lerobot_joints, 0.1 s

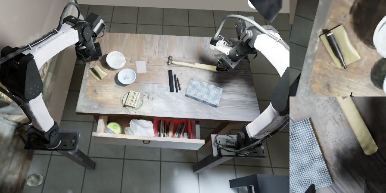R joints 7 96 78 -60 -12 -43, 340 -324 135, 17 23 -96, 78 -63 -1, 50. L joints -27 103 88 -68 -8 -44, 336 258 138, 19 8 -98, 30 -95 -2, 22. Camera -214 8 886, 45 1 -89, 3 -100 1
{"right_j1.pos": 6.8, "right_j2.pos": 96.1, "right_j3.pos": 77.9, "right_j4.pos": -60.4, "right_j5.pos": -11.7, "right_j6.pos": -42.5, "right_grip.pos": 54, "left_j1.pos": -27.0, "left_j2.pos": 103.1, "left_j3.pos": 88.2, "left_j4.pos": -67.6, "left_j5.pos": -8.2, "left_j6.pos": -43.7, "left_grip.pos": 24}

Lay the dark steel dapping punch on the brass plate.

{"right_j1.pos": 6.8, "right_j2.pos": 96.1, "right_j3.pos": 77.9, "right_j4.pos": -60.4, "right_j5.pos": -11.7, "right_j6.pos": -42.5, "right_grip.pos": 54, "left_j1.pos": -27.7, "left_j2.pos": 101.3, "left_j3.pos": 88.1, "left_j4.pos": -67.6, "left_j5.pos": -9.5, "left_j6.pos": -43.2, "left_grip.pos": 24}
